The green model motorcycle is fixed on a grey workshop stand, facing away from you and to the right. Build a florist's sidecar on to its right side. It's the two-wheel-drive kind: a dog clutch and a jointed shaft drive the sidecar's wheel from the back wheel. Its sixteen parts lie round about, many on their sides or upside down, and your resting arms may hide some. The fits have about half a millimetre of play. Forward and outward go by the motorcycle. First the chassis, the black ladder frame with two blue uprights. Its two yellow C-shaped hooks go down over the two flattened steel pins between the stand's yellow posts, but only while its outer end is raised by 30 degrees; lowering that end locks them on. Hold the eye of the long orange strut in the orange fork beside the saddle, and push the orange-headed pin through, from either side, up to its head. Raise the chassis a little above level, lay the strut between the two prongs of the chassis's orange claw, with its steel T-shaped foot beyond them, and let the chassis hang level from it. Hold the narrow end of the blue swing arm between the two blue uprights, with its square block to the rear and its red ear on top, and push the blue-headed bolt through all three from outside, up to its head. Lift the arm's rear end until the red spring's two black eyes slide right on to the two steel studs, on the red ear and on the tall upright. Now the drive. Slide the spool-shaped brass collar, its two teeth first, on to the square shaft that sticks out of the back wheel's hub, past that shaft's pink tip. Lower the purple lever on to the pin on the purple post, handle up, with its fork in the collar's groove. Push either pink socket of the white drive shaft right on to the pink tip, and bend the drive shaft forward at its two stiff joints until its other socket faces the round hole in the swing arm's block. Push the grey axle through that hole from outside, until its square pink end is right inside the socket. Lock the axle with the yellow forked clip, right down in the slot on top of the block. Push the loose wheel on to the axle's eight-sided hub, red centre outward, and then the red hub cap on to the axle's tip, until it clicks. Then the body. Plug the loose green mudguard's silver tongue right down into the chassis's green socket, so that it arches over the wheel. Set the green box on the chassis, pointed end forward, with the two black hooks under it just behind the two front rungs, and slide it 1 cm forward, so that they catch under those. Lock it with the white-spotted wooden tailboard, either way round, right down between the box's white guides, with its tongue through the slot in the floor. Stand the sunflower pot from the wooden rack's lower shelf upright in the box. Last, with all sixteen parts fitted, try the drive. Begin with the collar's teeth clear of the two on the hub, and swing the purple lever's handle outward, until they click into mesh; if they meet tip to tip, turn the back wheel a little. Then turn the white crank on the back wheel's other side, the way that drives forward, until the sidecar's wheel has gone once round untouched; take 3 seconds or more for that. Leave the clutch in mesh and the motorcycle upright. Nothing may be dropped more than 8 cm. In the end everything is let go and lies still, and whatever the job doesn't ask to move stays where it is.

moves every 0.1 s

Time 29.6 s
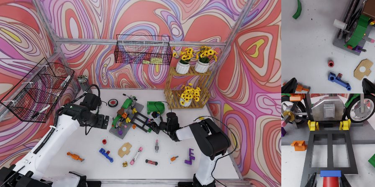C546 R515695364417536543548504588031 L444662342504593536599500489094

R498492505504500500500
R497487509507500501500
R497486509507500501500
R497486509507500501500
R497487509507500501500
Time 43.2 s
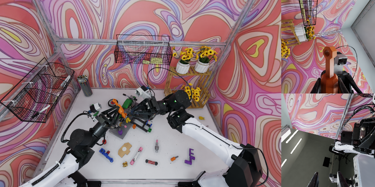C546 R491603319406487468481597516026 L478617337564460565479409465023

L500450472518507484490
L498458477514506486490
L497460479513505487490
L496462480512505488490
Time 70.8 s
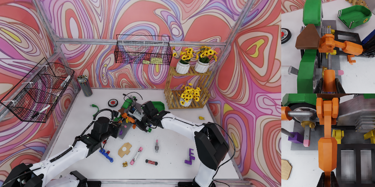C546 R495685356444577530548501588007 L471677352541554574588499452015

R500498500 L501491505
R500498500 L501496503
R500498500
R500498500
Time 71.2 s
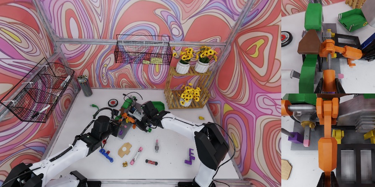C546 R495685356444577530548501588007 L471676353541553575588499452015

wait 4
R500497500 L501499499
R500496500
R500496500
R500497500
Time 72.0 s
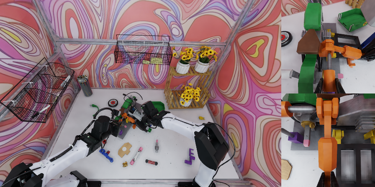C546 R495685356444577530548501588007 L471676353541553575588500452015

R500497500
R500497500
R500496500
R500497500
R500497500
R500497500
R500497500
R499498501
hold
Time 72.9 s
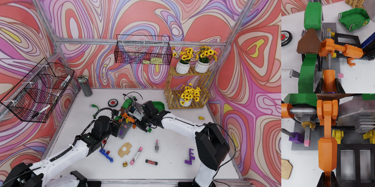C546 R495684356443577530548501588007 L471676353541553574588500452015

hold
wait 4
L501499501
L501499502
R500502500 L502499502
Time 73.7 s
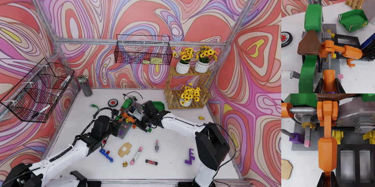C546 R495684356443577530548501588007 L471675353541552575588500452016

R500503500 L501501502
R500503500 L501503502
R500502500 L501503502
R500502500 L501503503
R500502500 L502503503
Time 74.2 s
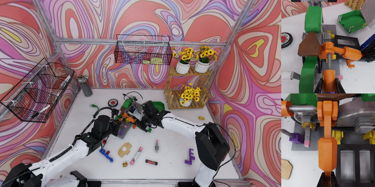C546 R495684356443577530548501588007 L472674353541552575588500452016

R500502500 L502504504
R500503500 L503504505
R500502500 L503504505
R500503500 L502503505
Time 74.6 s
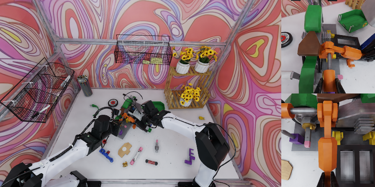C546 R494684356443576530548501588007 L472675353541553575588500452016

R501503499 L502503505
R501503499 L502502504
R501504499 L502500503
R501504499 L501498502
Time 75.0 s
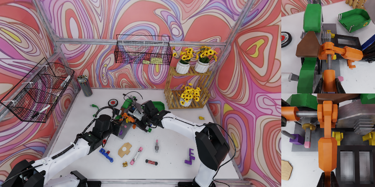C546 R494684356443576531548501588007 L472676354540553574588500452016

R501504499
R501503499
R502503499
R502503499
R502503499
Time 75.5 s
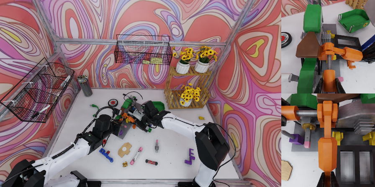C546 R494684356443576531548501588007 L472675354541553574588500452016

R501503499
R501502499
R501502499
R501502499
R501502499
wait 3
L501499501
L501499502
L501499502
L501499502
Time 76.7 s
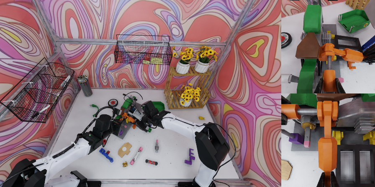C546 R495684356443576530548501588007 L472676355541553575588500453016

R501502500 L501499502
R501502500 L501499502
R501502500 L501499502
L501499501
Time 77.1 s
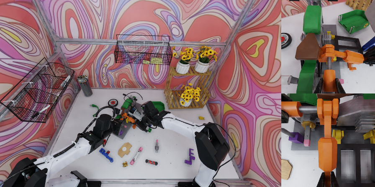C546 R495685355443577530548501588007 L473676355541553575588500453016

L501499501
L501499501
L501499502
L501499502
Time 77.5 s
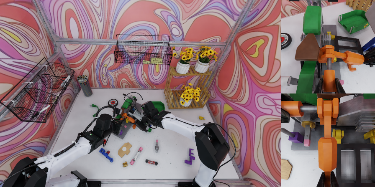C546 R495685355443577530548501588007 L473676356540553575588500453016

R499499500 L501499502
L502499502
L501499502
hold
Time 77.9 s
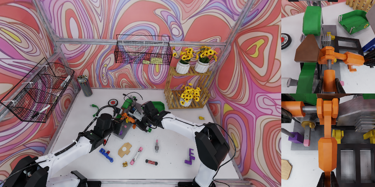C546 R495685356443577530548501588007 L473676356540553575588500453016

hold
hold
L502499503
L503498506501500499490
L504497508
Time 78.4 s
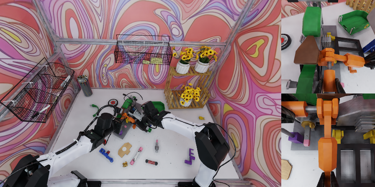C546 R495685356443577530548501588007 L474676357540553575588500453016

L504497507
L504498507
L504499507
L504499506
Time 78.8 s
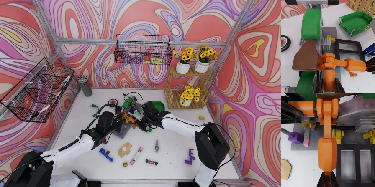C546 R495685356443577530548501588007 L475676359540553575588500453016

L503499504
L502499502
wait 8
L501499500
L500500500
L500500500500500500515
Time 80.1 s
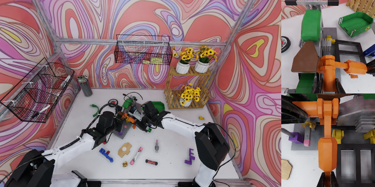C546 R495685355443577530548501588007 L475676360540553575588500453016

L500500500500500500515
L500500500500500500514
L498504497
L497509494497500502500
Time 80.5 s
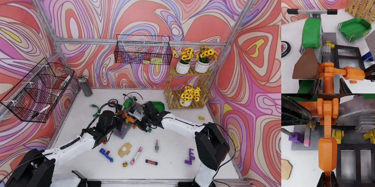C546 R495685355443577530548501588007 L476673361542549577588499452028

L496510494496500502500
L496510494496500502500
L496510494496500502500
L496509495497499502500
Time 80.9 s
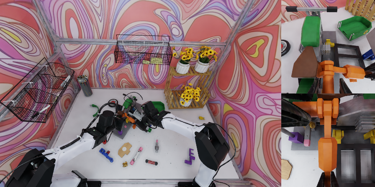C546 R495685355443577530548501588007 L476674361542550576588499452028

L497507496
L497505497
L498503497
hold
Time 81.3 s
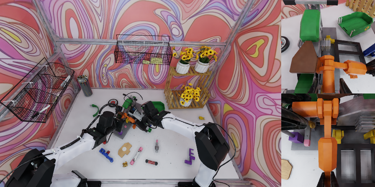C546 R495685355443577530548501588007 L476676360541553575588499452028

L500498500
L500498501
hold
hold
hold
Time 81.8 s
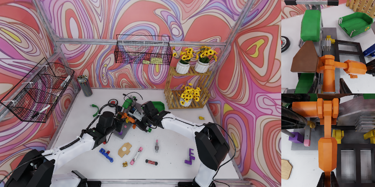C546 R495685355443577530548501588007 L475676360541552575588499453028

hold
hold
R497504502503500507493 L497499495499500501500
R495509503506500512493 L494498489498500501500
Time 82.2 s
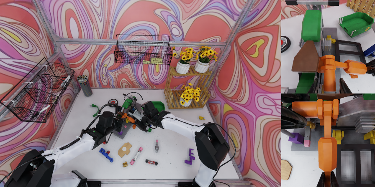C546 R494685356442575531548501588007 L475675359540552575588499453028

R493512503508500516493 L490492482
R493510503508500516493 L489489479499501500500
R494508503507501513493 L490490480
R495506502505502510493 L493497484498501501500
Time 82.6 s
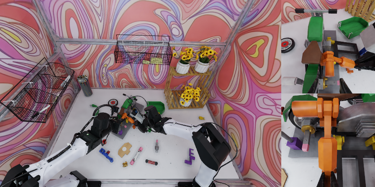C546 R493688357432564536547501588007 L472669354541549577588499453029

R494507503506501512493 L497505489497501502500
R493508503507501515493 L499509493496501502500
R493507503507501514493 L499510496497501502500
R493503504507501513493 L499507497
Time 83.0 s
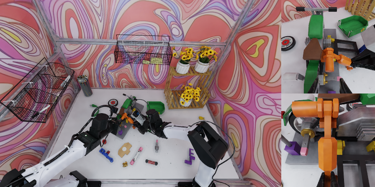C546 R491690358425553539547501588007 L471669353541551576588499453029

R492500505507501513493 L500506498
R493501504506501511493 L500505498
R495502503505501509493 L500504499
R496503502504502508493 L500504499
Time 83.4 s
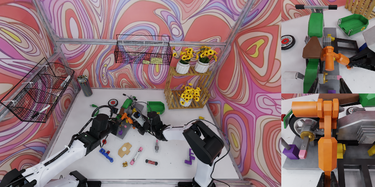C546 R490692358421545541546501589007 L471670353540551576588499453029

R497502501503502506515 L501502499
R498501501502502504515 L501502499
R499500500501502503513
hold
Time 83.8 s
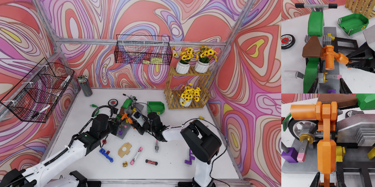C546 R489691359419541542547501588021 L471670352540552575588499453029

R500502498
R501503497
R502505497
R502505497
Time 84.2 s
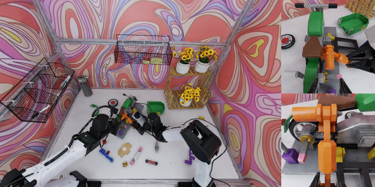C546 R489691359419540543547501588022 L471670352540552575588500453029

R501504499
R500502500
hold
hold
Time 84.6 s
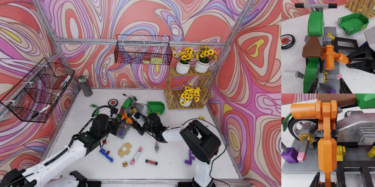C546 R489692359420540543548501588022 L471670352540552575588500453029

hold
hold
R505499495500499499500 L506499494498495497518
R510498492499498499500 L512498489497491494518
R520491486 L516498486495484491511
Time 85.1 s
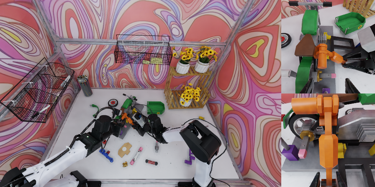C546 R490693357420541543548502588022 L475671349541553574588497453045

R529483482 L512498489494477488500
R535479485501499500520 L508498495493471486500
R536474492503500502520 L506497500493469485500
R538476494504499502511 L506494505495468485500
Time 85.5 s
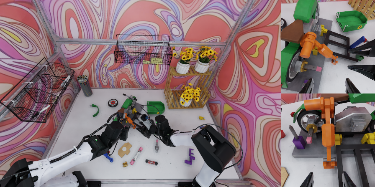C546 R501688353420541544549503587041 L481674345532557576595486471045

R541480492503498502500 L506492506496469485500
R532484492502497501500 L502492507498474487500
R532486492502496501500 L500494507498476488500
R535488493503496502500 L500495507498478489500
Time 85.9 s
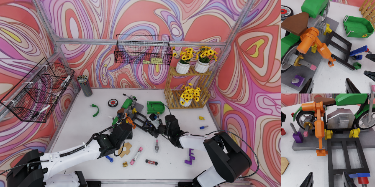C546 R512684352420539546550502586042 L484675345521558579597476492045

R542490491502496502500 L504496507498478490500
R533491493502496502500 L503495505499483492500
R528494499503494502500 L501496506499482492500
R528500504503494502500 L500498508498481491500
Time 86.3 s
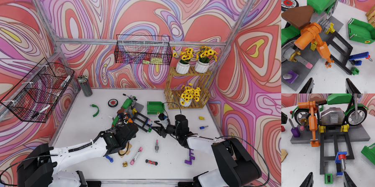C546 R524683353419536547551502586042 L487676346514560579595469507045

R533505508502494502500 L502499510498480491500
R516509513502495502500 L501502512497478490500
R495508514504495503500 L498503513497477489500
R485500512506495503500 L496500510498481491500
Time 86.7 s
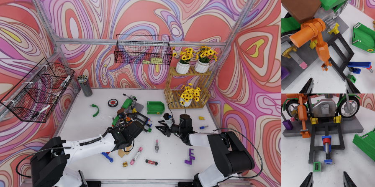C546 R531689356419537546551505586042 L489679349507563577590462522045

R484491512508496503500 L490500513499485494500
R487487513507498503500 L486499514501488496500
R488489513506499502500 L485499518501490498500
R490492511504500502500 L487499517501491498500
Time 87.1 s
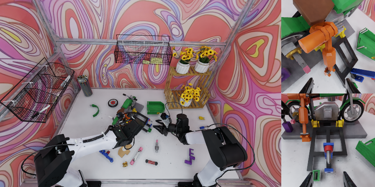C546 R526690358417534545548502588042 L487681352502565576585460533045

R492494509 L493496512502494498500
R492495509502500501500 L498494509502496497500
R491495508 L500492507502497497500
R491495508501499501500 L499492506502497498500
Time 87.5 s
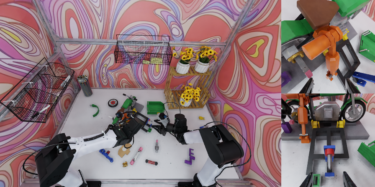C546 R524691359417533545548502588042 L486682353501565576585459534045

R491496507 L499493506502497498500
R493496507 L499493506502497498500
R495494506 L499493505502497498500
R497493506 L499495504502497499500
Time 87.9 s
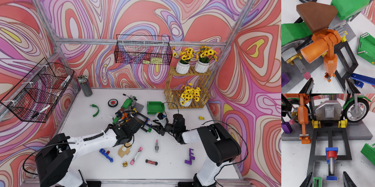C546 R522692359417534544548503588042 L486681354501565576583457535045

R499492506 L499497502
R499492506 L498499501
R499492506 L498500501
R499494505
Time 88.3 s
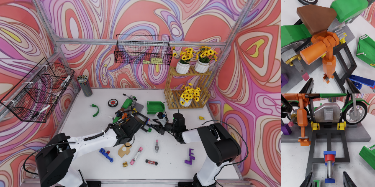C546 R522691360417533545548502588042 L486680355500564577583457536046

R500497502
hold
hold
hold
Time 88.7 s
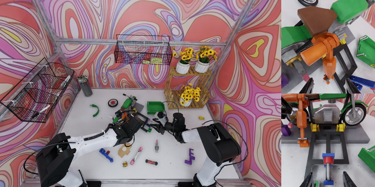C546 R522690361417532545548501588042 L486680355499563577583457536046

R494501505 L502504506500501499500
R489502509501501501500 L504508512500501498500
R489503509 L505507512
R489505507 L506507512500502497500
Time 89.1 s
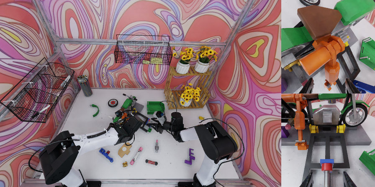C546 R519691363416532545548502588042 L485683357497564577582457538046

R490504506 L507505511500503497500
R489503507 L507505511500503497500
R490503506 L507505510500503497500
R494502505 L507503506500503497500
